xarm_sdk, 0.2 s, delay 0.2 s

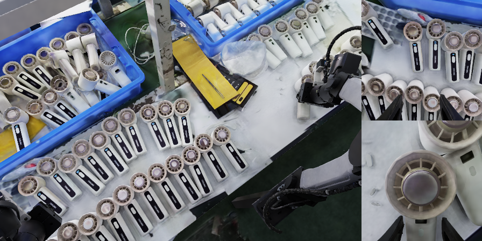R 209 -568 27, 25 -26 -93, -72 -69 -1, 52. L 324 286 178, 47 10 -88, 22 -98 0, 51. Camera 150 1 761, 30 -20 -93, -56 -83 -1
right.set_servo_cartesian([209.4, -568.1, 26.5, -179.6, -21.2, -46.5])
right.set_gripper_position(473)
left.set_servo_cartesian([323.7, 285.9, 178.0, 179.9, -28.6, 12.7])
left.set_gripper_position(466)

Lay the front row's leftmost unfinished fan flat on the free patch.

right.set_servo_cartesian([204.4, -560.0, 11.7, -179.7, -18.5, -46.5])
right.set_gripper_position(484)
left.set_servo_cartesian([323.7, 285.8, 178.1, 179.8, -28.6, 12.7])
left.set_gripper_position(465)
